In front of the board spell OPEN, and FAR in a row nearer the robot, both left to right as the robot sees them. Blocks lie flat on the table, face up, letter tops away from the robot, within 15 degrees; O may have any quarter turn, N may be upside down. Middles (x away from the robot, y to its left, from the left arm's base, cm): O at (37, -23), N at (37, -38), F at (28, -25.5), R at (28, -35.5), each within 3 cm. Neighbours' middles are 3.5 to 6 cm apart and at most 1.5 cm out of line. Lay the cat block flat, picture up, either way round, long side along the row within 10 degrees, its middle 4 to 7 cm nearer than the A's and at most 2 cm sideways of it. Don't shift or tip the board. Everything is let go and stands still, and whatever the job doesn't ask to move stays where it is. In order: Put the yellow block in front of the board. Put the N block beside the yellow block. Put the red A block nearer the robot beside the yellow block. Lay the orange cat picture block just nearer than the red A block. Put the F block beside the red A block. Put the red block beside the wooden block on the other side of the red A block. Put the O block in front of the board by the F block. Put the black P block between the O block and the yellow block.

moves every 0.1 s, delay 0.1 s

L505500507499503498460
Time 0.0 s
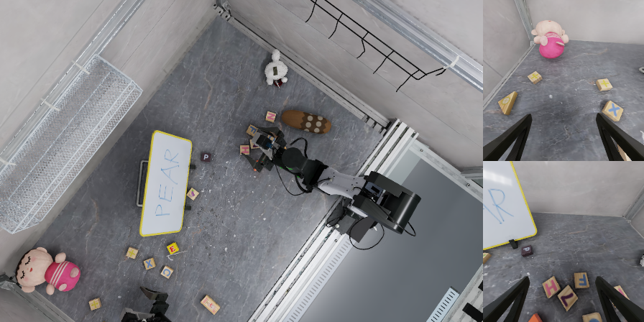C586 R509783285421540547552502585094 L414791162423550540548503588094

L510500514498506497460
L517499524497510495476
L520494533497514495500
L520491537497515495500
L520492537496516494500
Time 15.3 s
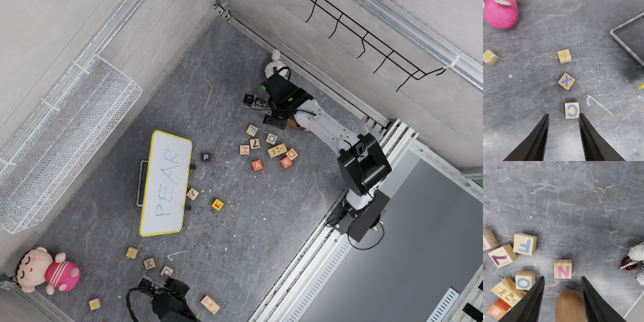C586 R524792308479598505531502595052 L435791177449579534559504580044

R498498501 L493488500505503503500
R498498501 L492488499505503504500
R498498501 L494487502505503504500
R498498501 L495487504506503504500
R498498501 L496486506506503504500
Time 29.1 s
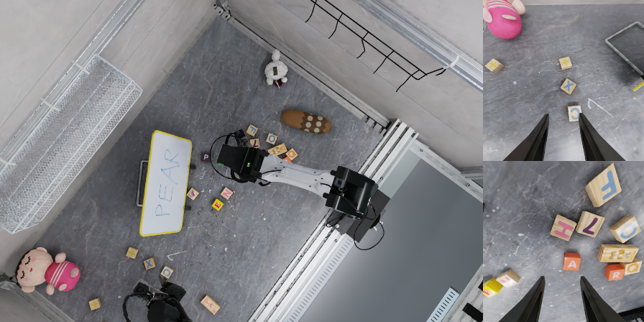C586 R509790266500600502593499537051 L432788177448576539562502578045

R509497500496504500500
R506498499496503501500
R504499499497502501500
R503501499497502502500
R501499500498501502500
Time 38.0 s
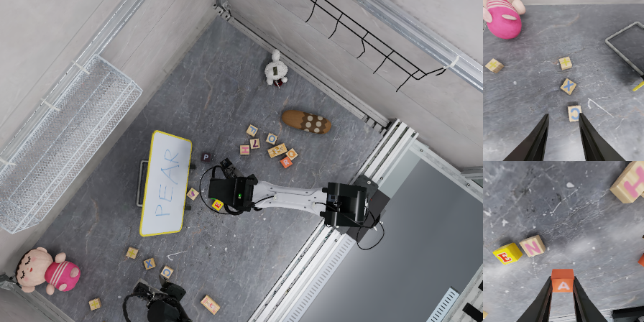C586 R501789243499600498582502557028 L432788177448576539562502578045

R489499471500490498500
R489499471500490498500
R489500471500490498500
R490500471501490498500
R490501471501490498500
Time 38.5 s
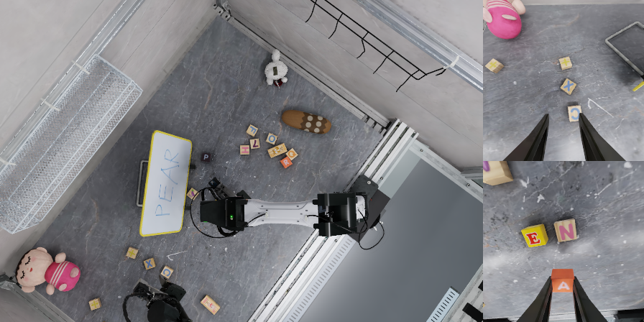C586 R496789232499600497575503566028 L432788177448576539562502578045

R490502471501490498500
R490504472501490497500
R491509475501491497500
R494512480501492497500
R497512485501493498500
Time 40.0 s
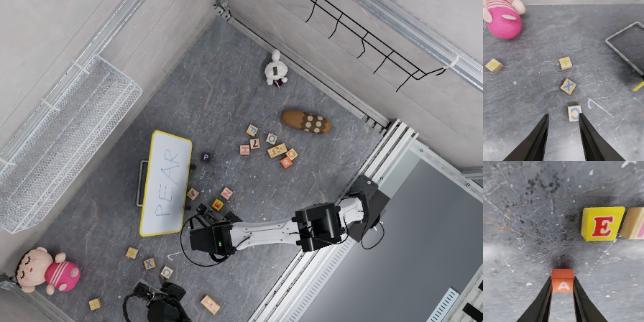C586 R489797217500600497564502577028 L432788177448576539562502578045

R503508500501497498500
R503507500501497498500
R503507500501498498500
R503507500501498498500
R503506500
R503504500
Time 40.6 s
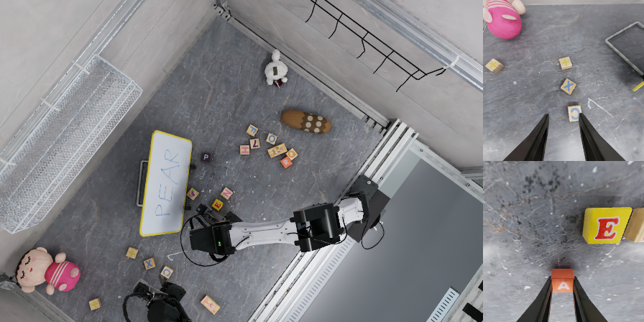C586 R489799217500600498563501577028 L432788177448576539562502578045

R502502500
R502501500
R502501500
R502501500500500500517
R502501500500500500517
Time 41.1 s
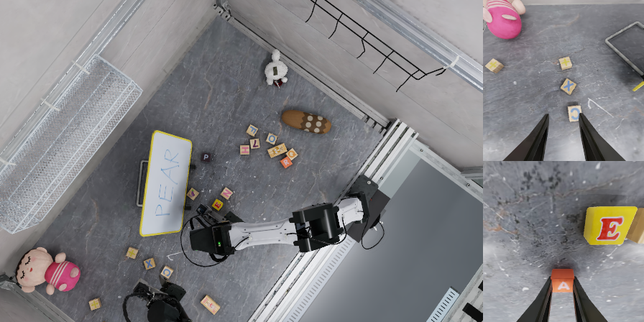C586 R489800217501600498562501578034 L432788177448576539562502578045

R501500500500500500511
R496496500
R496496500
R496496500
R494489499499500504500
R493482499499500506500
R491472499498500508500
R489462498497500511500
R491456501497501511500
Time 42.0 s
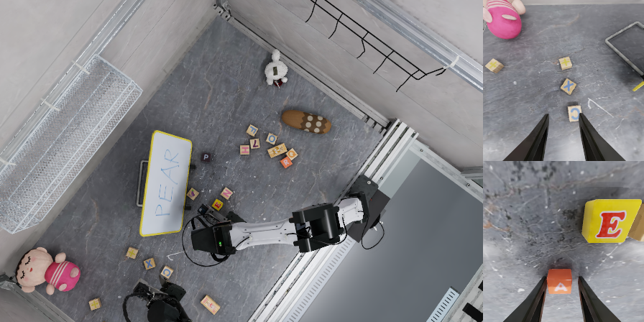C586 R490799217501600498562501578045 L432788177448576539562502578045

R494455504498502510500
R503465515498504507537
R511473523499506503537
R518481532499508501519
R521486536500508499500
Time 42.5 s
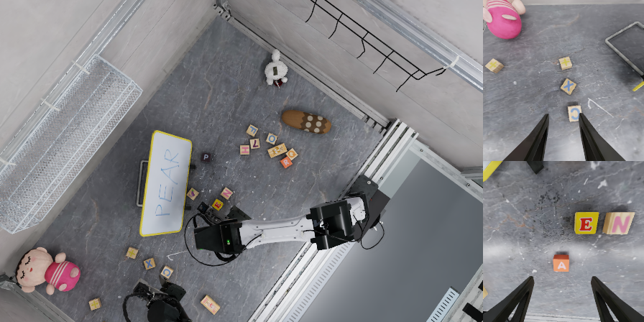C586 R490789220492600497564507577081 L432788177448576539562502578045

R523490535500508499500
R522490533499507500500
R522490532499507500500
R520490533499507501500
R518490532499507502500
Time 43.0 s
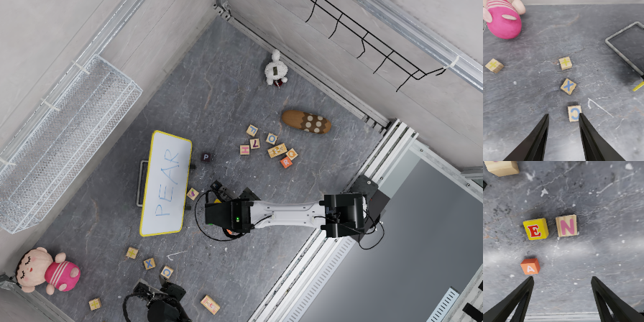C586 R499788235496600498573504568081 L432788177448576539562502578045

R519491531499507501500
R518491531499507502500
R518491531499507502500
R519492531499507502500
R518492531499507502500
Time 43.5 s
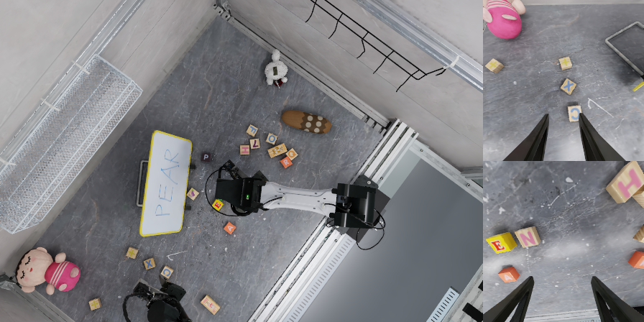C586 R507788248498600499580502560081 L432788177448576539562502578045

R519492530499507502500
R519493530499507501500
R519493530499507501500
R520493530499507501500
R522493529499506501500
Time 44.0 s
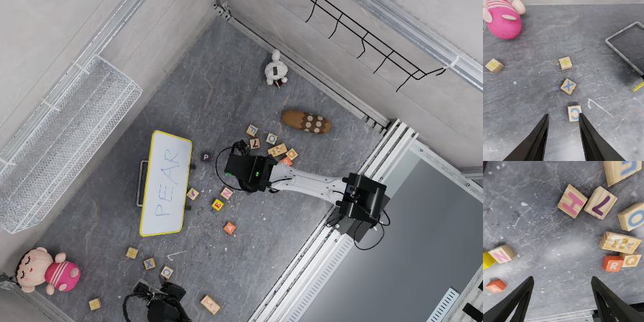C586 R514788261499600499586501551081 L432788177448576539562502578045

R523492529499506501500
R522493529499506500500
R522494528499506500500
R517494517498504500500
R516496515498503500500
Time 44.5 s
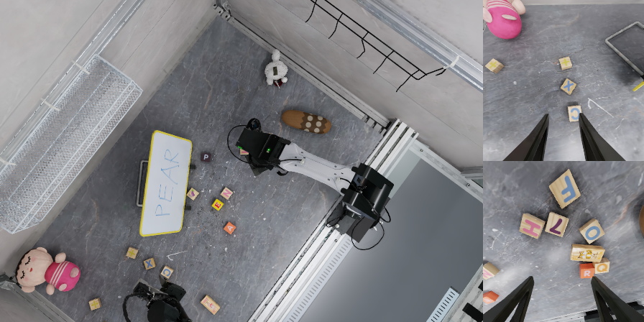C586 R522787274499600499590501543081 L432788177448576539562502578045

R515497513498503500500
R515498515498504500500
R512499510498503500500
R510502506
R508504504498502500500
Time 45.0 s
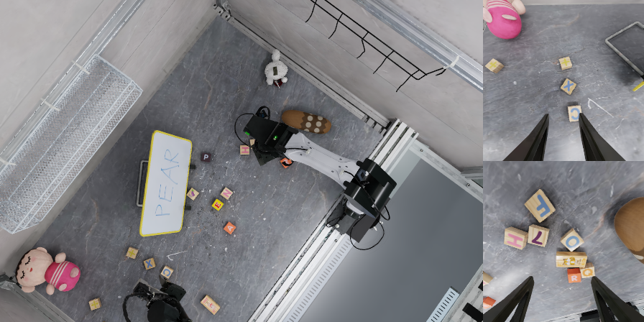C586 R525787280500600499592501540081 L432788177448576539562502578045

R509506505
R507507505
R505506504
R503507502
R502509501
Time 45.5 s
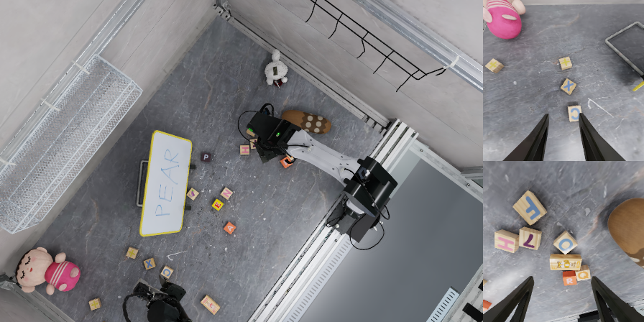C586 R527789281500600499592500539081 L432788177448576539562502578045

R502511500
R502509500
R501506500
R501503500
R502502500
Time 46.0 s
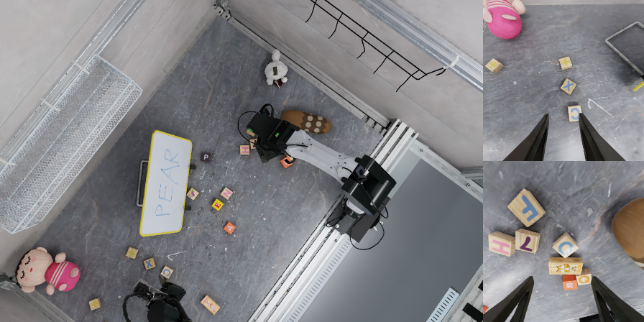C586 R527791281500600499592500539081 L432788177448576539562502578045

R502502500
R502502499
R502502499
R501502499
hold
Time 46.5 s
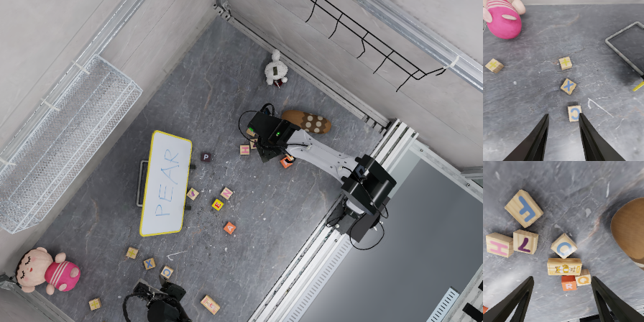C586 R528791281500600498592501538082 L432788177448576539562502578045

hold
hold
hold
hold
R502506499500501499500
R503511498
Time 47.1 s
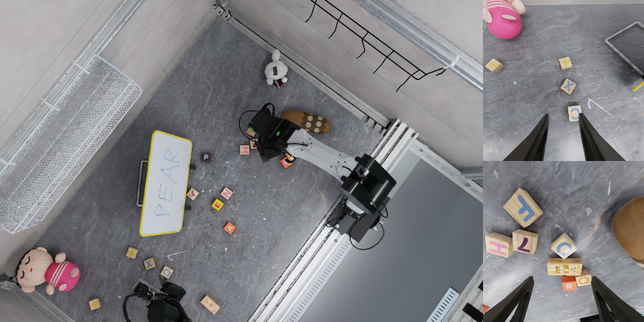C586 R528792281500600498593501538082 L432788177448576539562502578045

R503511498
R501510500
R498508502
R498506502
R499503501
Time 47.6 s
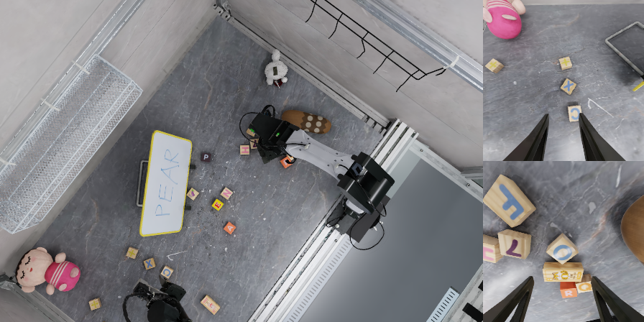C586 R529796281501600497593500538082 L432788177448576539562502578045

hold
hold
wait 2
R500502500
R500505500
R500508500
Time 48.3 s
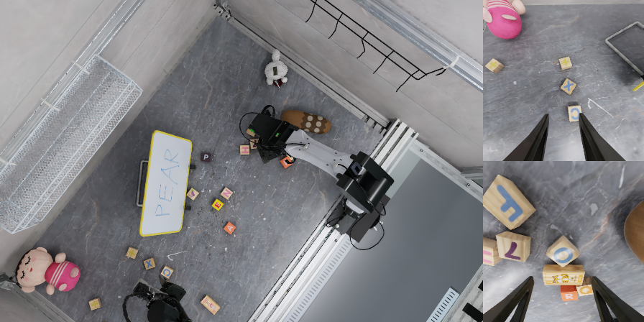C586 R528797281500600497593501538082 L432788177448576539562502578045

R499509500
R499509500
R499508500
R499505500
R498503501
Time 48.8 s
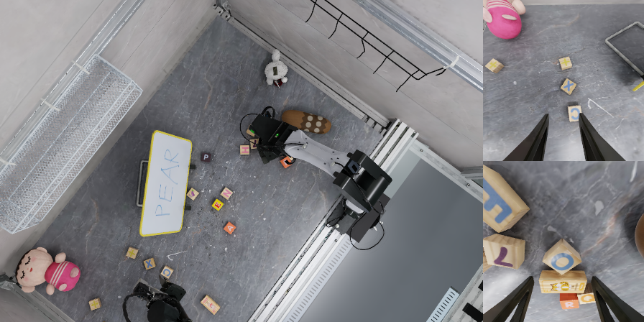C586 R529800281501600497593501538082 L432788177448576539562502578045

R498501501
hold
hold
hold
R499500500501502500460
R499500500501502501460
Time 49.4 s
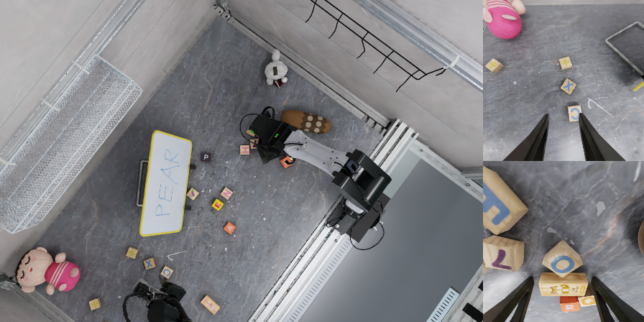C586 R529800281500600497593501537063 L432788177448576539562502578045

R499494500501501501460
R500489499500500500460
R500481499500500500460
R500473499500500500460
R498474501
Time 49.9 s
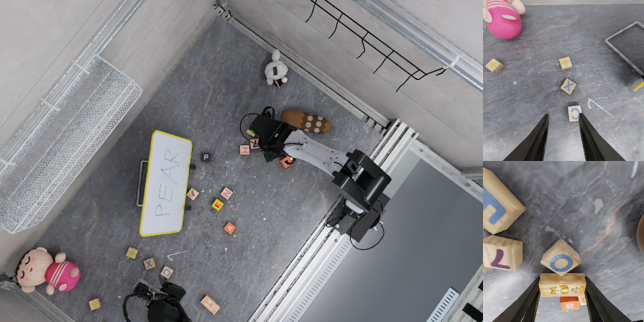C586 R529799281502600496593500536059 L432788177448576539562502578045

R498478501
R500484500
R500487500
R499487501
R497488501502499502490
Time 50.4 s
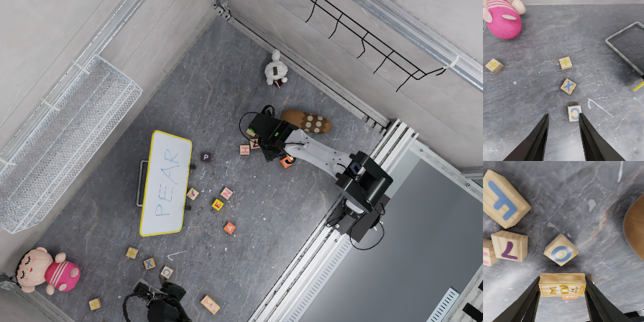C586 R529795280502600496593500536059 L432788177448576539562502578045

R497492501
R499497501
hold
hold
hold
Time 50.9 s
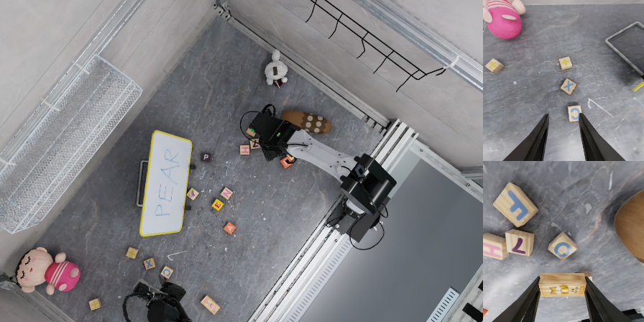C586 R528793281500600497593501536059 L432788177448576539562502578045

hold
R498496495500499500507
R496491491500498500500
R493489481500496500500
R489488473501495501500
R488491467500494500500
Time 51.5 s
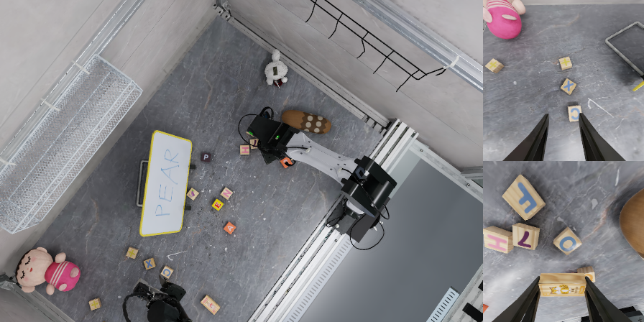C586 R527791278500600497592501539059 L432788177448576539562502578045

R490495465500495500500
R492499465500496499500
R493501465500496499500
R494503465500496498500
R496505466499496497500
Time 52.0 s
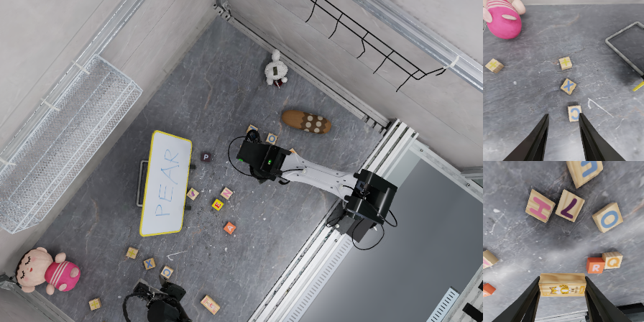C586 R520788264498600498587503550059 L432788177448576539562502578045

R496505466499496497500
R495505467500496497500
R494504467500496498500
R493504467500496498500
R491504469500497498500
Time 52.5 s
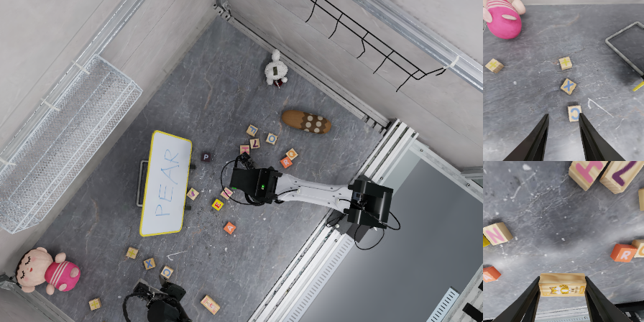C586 R516788248499600497580502559059 L432788177448576539562502578045

R489504469500496498500
R489506469500496498500
R490508468501496497500
R491508469501496497500
R490507469501496497500
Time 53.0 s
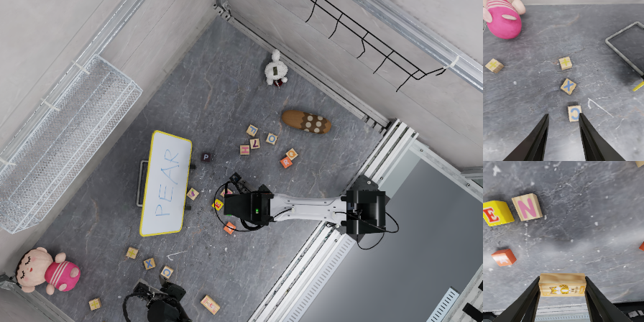C586 R511788235498600497575503566059 L432788177448576539562502578045

R490507470501496497500
R490507470501496497500
R491507470501496497500
R491508470501496497500
R491510470502496497500
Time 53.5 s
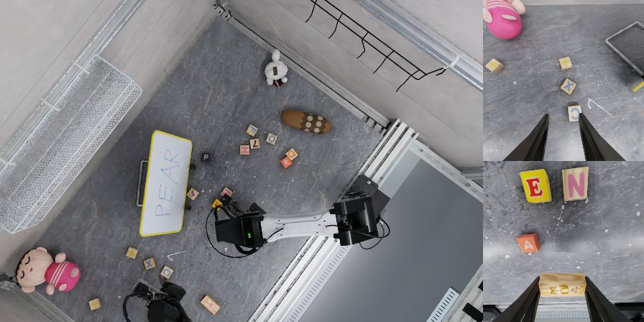C586 R506787221498600497568504573059 L432788177448576539562502578045

R491512470502496497500
R493517474502496496500
R495520479502497496500
R496521485502498497500
R498522492502499498500
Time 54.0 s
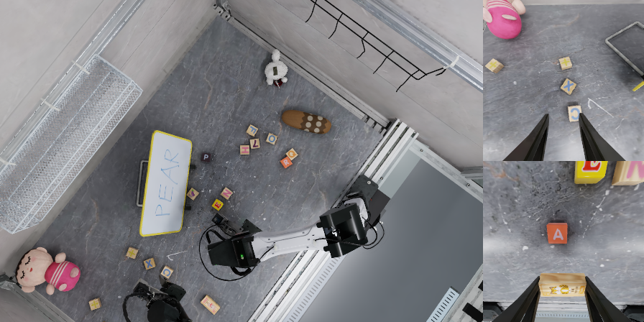C586 R502790210500600497562503578059 L432788177448576539562502578045

R497521497
R497521500
R499522501
R502523502502501497500
R503524502502501497500
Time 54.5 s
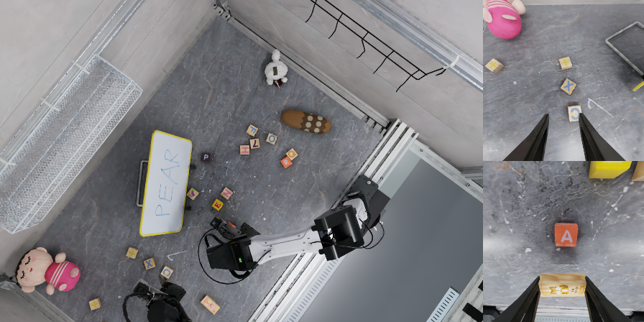C586 R500793208498600496561504579059 L432788177448576539562502578045

R504524502502501497500
R504524502502501497500
R504521502502501497500
R504519502502501497500
R505517503502501497500
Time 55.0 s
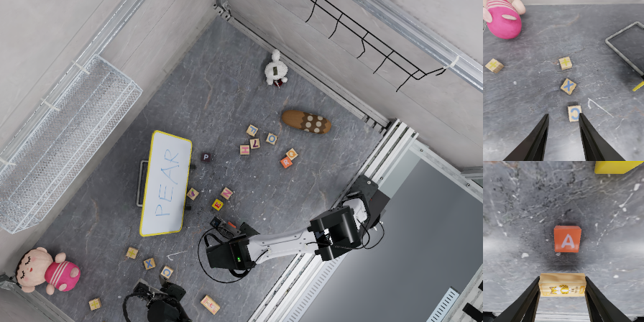C586 R500796208499600496561504579059 L432788177448576539562502578045

R505516503502501497500
R505514503502501497500
R502508502
R500502501
hold
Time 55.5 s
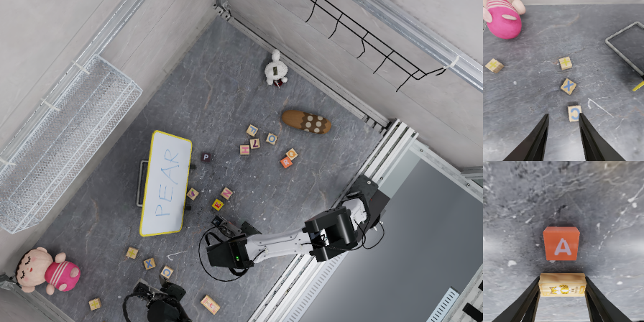C586 R501800208502600498562501578059 L432788177448576539562502578045

hold
hold
hold
R501499500500500500517
R501499500500500500517
R501499499500500500511
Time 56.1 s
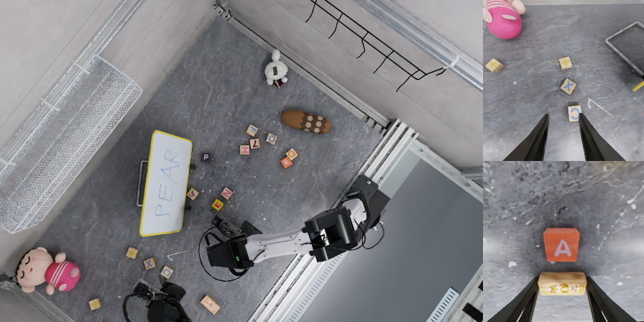C586 R501800208501600498562501578070 L432788177448576539562502578045

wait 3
R498492500499500502500
R497484499499500505500
R495475499498500508500
R492465498497500510500
R491463502497502510500
R493466507498504508500
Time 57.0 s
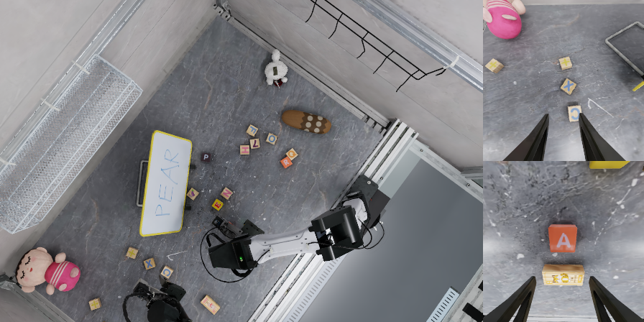C586 R500794208495600496562506578075 L432788177448576539562502578045

R497474517500508505476
R500480526501511504476
R500484534501515503488
R502488538502517503500
R502490537502517502500
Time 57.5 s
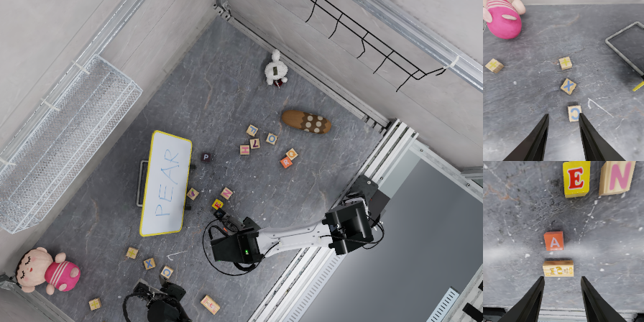C586 R500789214491600498570508571052 L432788177448576539562502578045

R503492536502516502500
R502492537503517503500
R502492538503517503500
R501491538503517503500
R500491538503517504500
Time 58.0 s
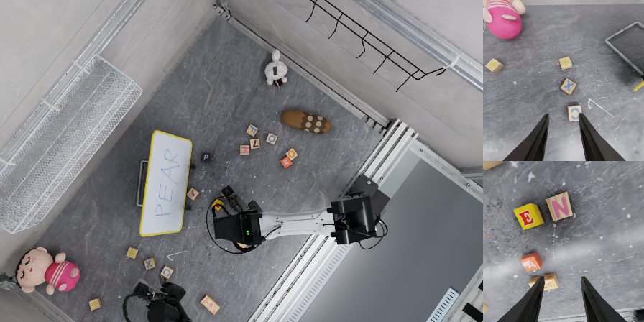C586 R502789229492600504584505553052 L432788177448576539562502578045

R501491539503518503500
R501492539503518503500
R501492539503518503500
R502492540504518503500
R503492540504518503500
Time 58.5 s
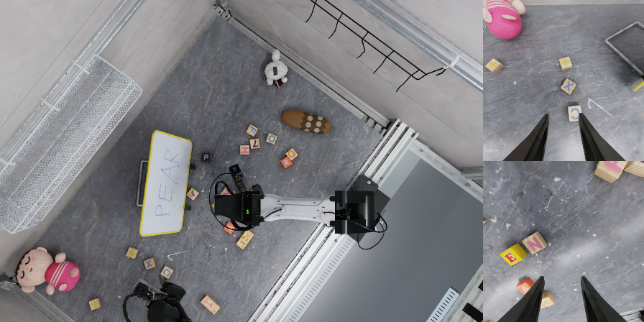C586 R503789243493599509594504533052 L432788177448576539562502578045

R503492541504518502500
R503492541504518502500
R502492541504519501500
R501493541504519501500
R500493542504519501500
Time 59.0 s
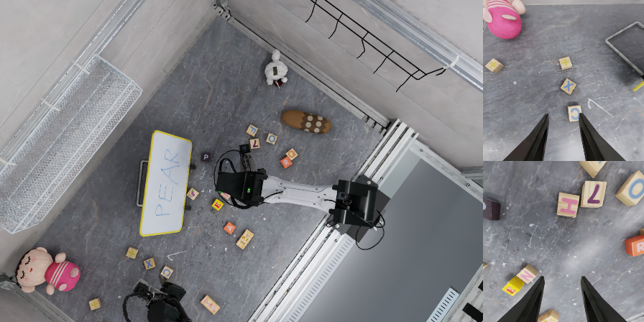C586 R505788258494599514599504510052 L432788177448576539562502578045

R501496542504518500500
R503498541503518498500
R503498541503518498500
R503497541503518498500
R504497541503518498500
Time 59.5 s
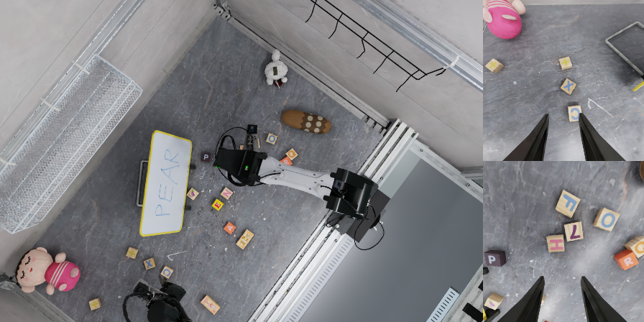C586 R505787273499598518599504487052 L432788177448576539562502578045

R505497540503518498500
R505498540503518497500
R506498539503518497500
R505498528502513497500
R506499525502512497500
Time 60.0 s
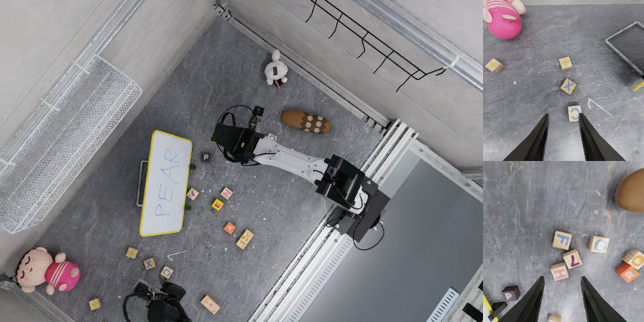C586 R505787286504598521595503468052 L432788177448576539562502578045

R506500523502511497500
R505501525502512497500
R506501521501509498500
R506502517501508498500
R505503514501506498500
